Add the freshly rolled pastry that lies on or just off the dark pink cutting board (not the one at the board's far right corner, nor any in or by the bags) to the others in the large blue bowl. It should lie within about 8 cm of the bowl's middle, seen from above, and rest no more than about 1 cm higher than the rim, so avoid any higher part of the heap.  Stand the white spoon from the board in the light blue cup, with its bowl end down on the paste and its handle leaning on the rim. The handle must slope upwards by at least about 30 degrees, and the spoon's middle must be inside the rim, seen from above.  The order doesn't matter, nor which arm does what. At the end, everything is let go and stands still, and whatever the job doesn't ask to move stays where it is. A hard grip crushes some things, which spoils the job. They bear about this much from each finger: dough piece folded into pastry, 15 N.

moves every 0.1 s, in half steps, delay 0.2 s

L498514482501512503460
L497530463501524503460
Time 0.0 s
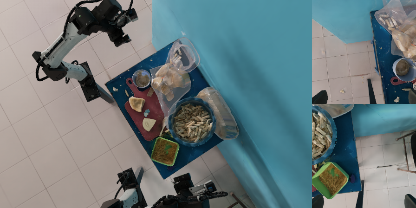C583 R538766198542588521541502409094 L467765360545587518540498408094

L493554433502546505460
L492560407506562502471
L495562393505574498482
L498564392505580498500
L501568396503580497500
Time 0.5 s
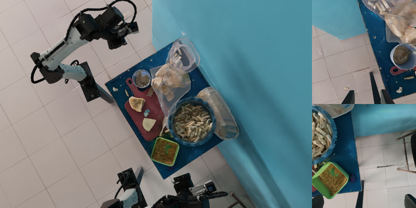C583 R538766198542588521541502409094 L465778348541591507516500401027

L502570396503580497500
L501572396503580497500
L500572397501580496500
L498574401501578496500
L498578403499578497500
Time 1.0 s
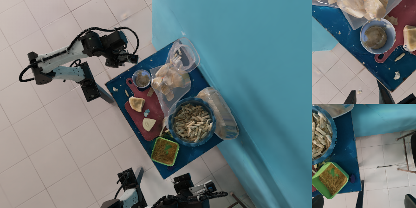C583 R538766198542588521541502409094 L463795328535593489467501406027

L499580406499578497500
L498582408499578497500
L500590415498576499500
L500600421497576503500
L501578445496560500500
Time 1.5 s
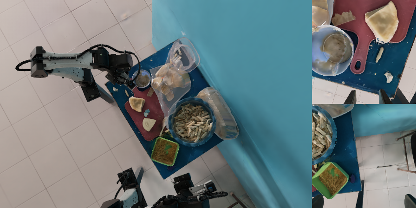C583 R538766198542588521541502409094 L461814310522595476426500433027

L505554463494546498500
L507522477492528493500
L501508479493518495500
L494504483492512499500
L489502483492510504500
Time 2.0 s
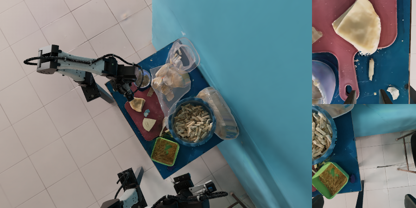C583 R538766198542588521541502409094 L463825305515595473412501453027

L485502484492508505500
L484504486493506506500
L483504487493504506500
L486504491496504505500
L489502494
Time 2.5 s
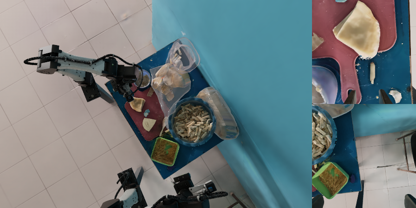C583 R538766198542588521541502409094 L463825303515594470410501456027

L494500498
L496500500
L495502502
L495500502
L495502502
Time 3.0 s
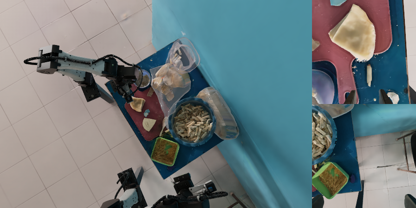C583 R538766198542588521541502409094 L462825302514594469410500457027

L496500500
L497500501
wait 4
L499520502
L497538501
L500554500
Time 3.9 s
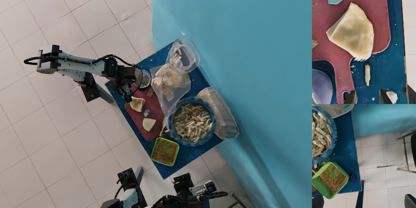C583 R538766198542588521541502409094 L461826302513594469410498457027

L511550500
L523540500500500489500
L530524500500500487500
L530520500500500487500
L528518500500500487500
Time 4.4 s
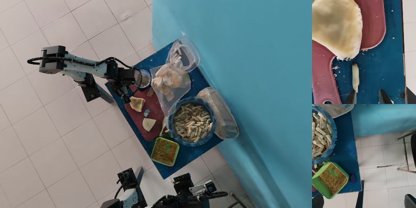C583 R538766198542588521541502409094 L457836303508595469410494457027

L522520500500500489500
L522518500499500491500
L522518500499500491500
L522516500499500491500
L522518500499500491500
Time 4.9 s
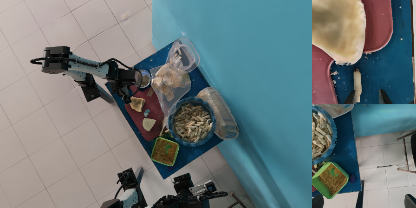C583 R538766198542588521541502409094 L458839303509595469410494457027

L522520500499500491500
L522518500500500489500
L522518500500500489500
L522518500500500489500
L522518500499500491500
L522518500500500489500
L522518500500500489500
L522518500500500489500
L522518500499500491500
L522518500499500491500
L522518500500500489500
L522516500500500489500
L522518500500500489500
L522518500499500491500
L522520500499500491500
L522522500500500489500
L522520500500500489483
L523520500500500489483
L516520497498502493491
L507520492
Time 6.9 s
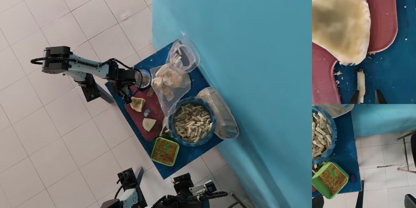C583 R538766198542588521541502409094 L460839303512595471410498456010

L509518493495502496500
L507518492495502496500
L507504494495502496500
L507490494495502496500
L506468496
L505448498
L504432500
L511424500496500494500
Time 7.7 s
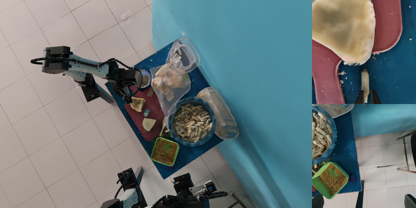C583 R538766198542588521541502409094 L459838303511595470410497457008

L512442502498500493500
L507464503
L507478503
L514480503
L518478503498498493500
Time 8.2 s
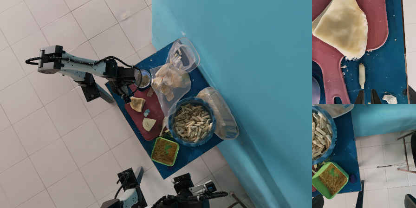C583 R538766198542588521541502409094 L458831303510595469409496458008

L518478503499498491500
L518480503499498491500
L514486503498500493500
L508492501
L504498500
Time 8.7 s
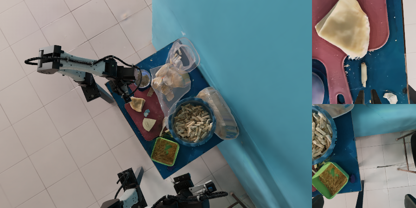C583 R538766198542588521541502409094 L460829303513594469409499458008

hold
hold
hold
L503510499506500500530
L505520498511500500530
L507534498518498498515
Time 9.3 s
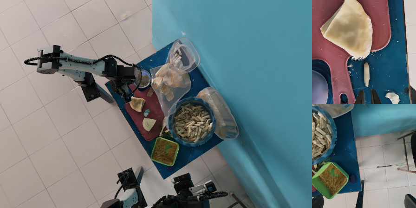C583 R538766198542588521541502409094 L460828303513594469409499458023

L510548502524496498500
L507546509522494498500
L501550513520492499500
L501548515517492500500
L500544513515494499500
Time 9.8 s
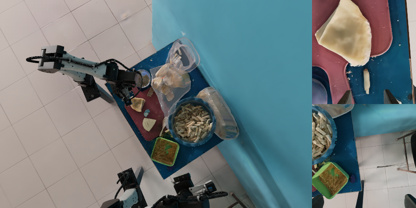C583 R538766198542588521541502409094 L461832301514596474408502460038

L498542512513494500500
L496540511511494500500
L496538511510494502500
L494538511510494502500
L492538510510496502500
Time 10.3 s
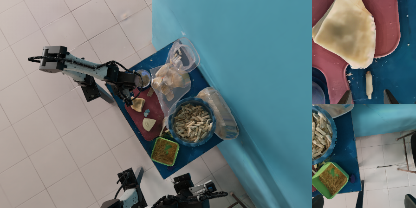C583 R538766198542588521541502409094 L462835302514596477409504459038

L489538511508496501500
L489536511508496501500
L492532510508496501500
L494528511508496501500
L492526510510496502500
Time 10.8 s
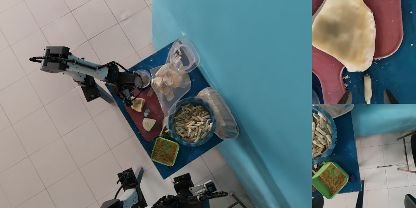C583 R538766198542588521541502409094 L461838302515596477409504459038

L490526509510496502500
L489526511510496502500
L489526511509496503500
L492520510507496503500
L500510506
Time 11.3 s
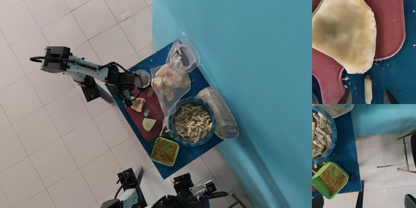C583 R538766198542588521541502409094 L460840302514597479409504459038

L501504503
hold
hold
hold
hold
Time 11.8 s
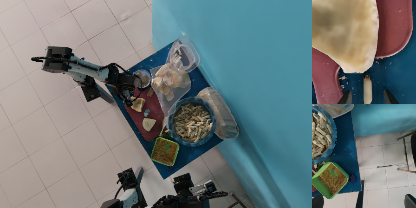C583 R538766198542588521541502409094 L461841303515597481410505457038

hold
L498504499
L498504499500500500472
L498502499500500500472
L500500500500500500486
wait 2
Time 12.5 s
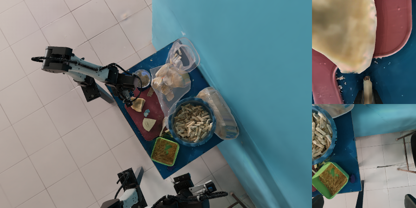C583 R538766198542588521541502409094 L460842303514597481410505457011

hold
L502486501
L501474503
L501450503
L503426503
L507416505
L502422507
L491450507
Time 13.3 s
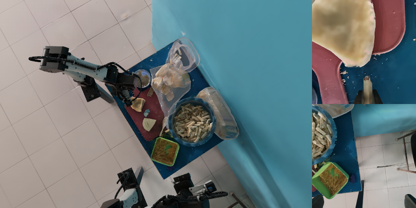C583 R538766198542588521541502409094 L461835303516597481410507457011

L489468507
L492478505
L499478504
L505476504
L507476505
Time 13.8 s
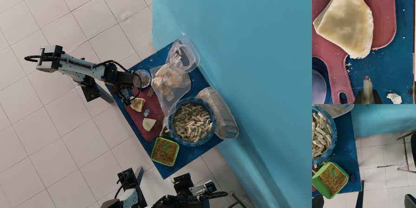C583 R538766198542588521541502409094 L459832303513597481410504457011

L507480503
L503488503
L499496502
hold
hold
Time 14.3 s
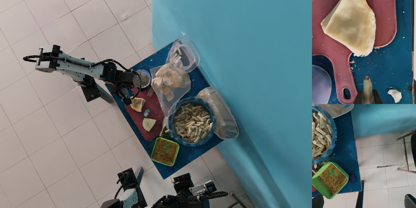C583 R538766198542588521541502409094 L460829304515597481410505457011

hold
L503498497
hold
L508484496498496499500
L512468496498492499500
L540442483497482497500
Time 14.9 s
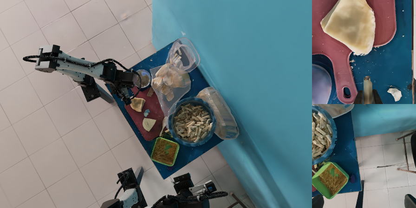C583 R538766198542588521541502409094 L460828304515597481410506458011

L566428471496472499500
L575438466496468500500
L569462464498468506500
L559480469498468510500
L536494479500474511500
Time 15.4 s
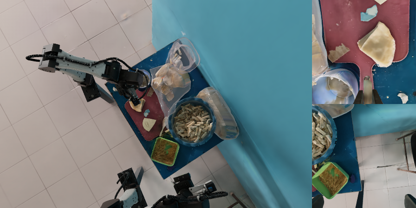C583 R538766198542588521541502409094 L475813299524595480415510448011

L544492478502476507500
L550492476502474505500
L568488468500474504500
L552496475501478503500
L554500475500476504500
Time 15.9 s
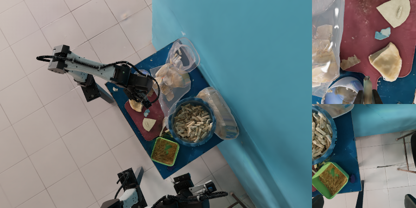C583 R538766198542588521541502409094 L486807294525595481423508437010

L558502470500476504500
L576498462501474503500
L555506472501478503500
L553510473503478503500
L560512471503476503500
